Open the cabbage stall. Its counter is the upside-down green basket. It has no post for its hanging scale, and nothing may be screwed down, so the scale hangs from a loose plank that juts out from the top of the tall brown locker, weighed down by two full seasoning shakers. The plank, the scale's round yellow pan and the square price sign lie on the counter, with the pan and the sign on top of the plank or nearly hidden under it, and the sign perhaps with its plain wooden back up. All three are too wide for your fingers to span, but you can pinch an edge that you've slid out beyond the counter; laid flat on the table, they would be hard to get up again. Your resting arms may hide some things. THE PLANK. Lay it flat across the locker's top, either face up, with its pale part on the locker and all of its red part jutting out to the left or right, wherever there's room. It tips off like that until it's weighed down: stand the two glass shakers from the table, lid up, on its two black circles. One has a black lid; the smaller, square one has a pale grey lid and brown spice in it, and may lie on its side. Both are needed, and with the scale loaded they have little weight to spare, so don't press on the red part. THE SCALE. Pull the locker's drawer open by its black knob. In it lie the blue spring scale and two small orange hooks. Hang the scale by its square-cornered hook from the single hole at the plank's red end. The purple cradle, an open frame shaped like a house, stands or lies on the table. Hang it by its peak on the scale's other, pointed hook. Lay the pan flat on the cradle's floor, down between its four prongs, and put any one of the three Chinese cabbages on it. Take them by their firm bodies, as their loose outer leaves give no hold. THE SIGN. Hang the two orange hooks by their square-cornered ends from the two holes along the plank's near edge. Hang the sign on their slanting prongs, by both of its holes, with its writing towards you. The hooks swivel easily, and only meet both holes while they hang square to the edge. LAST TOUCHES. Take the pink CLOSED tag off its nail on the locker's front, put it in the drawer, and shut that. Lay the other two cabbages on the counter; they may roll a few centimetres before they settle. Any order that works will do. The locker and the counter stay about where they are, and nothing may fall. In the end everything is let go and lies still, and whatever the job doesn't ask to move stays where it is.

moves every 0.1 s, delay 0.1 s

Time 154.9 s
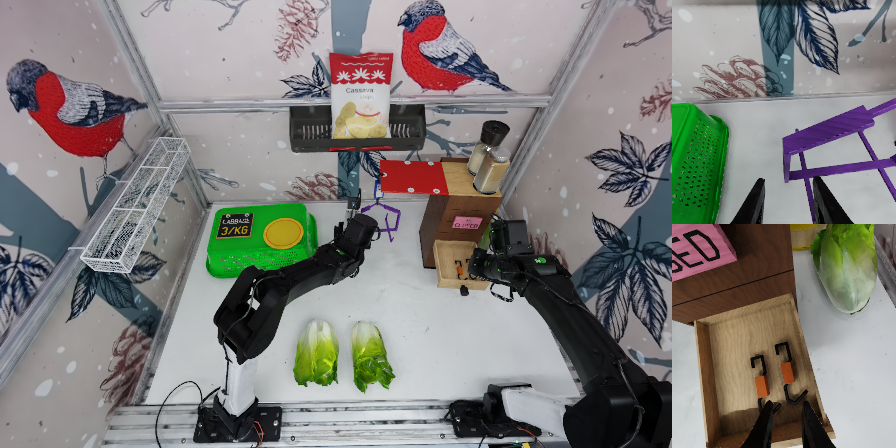C549 R591676365508581558594513469022 L508677404504541591600501496033

hold
R499504507502499501500
R499508514503499501500
R499517514501499501500
R500524512498498501500
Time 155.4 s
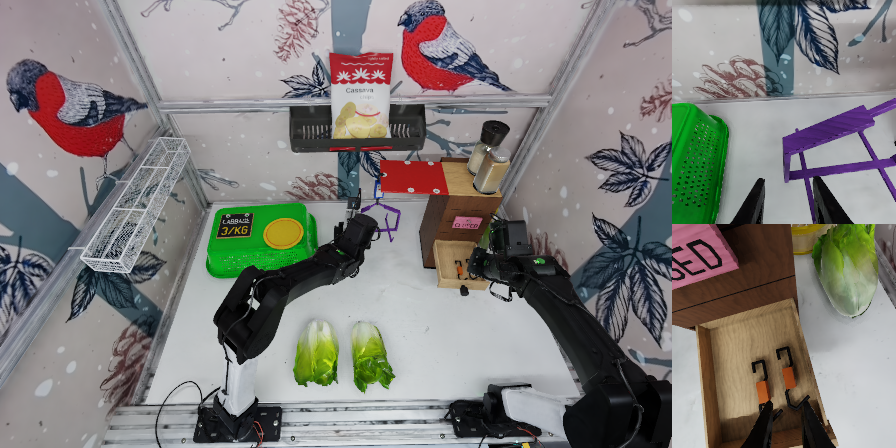C549 R591678367508580560594514468022 L508677404504541591600501496033

R499520508497498500500
R499513505
R497507508500498501500
R498509511501498501500
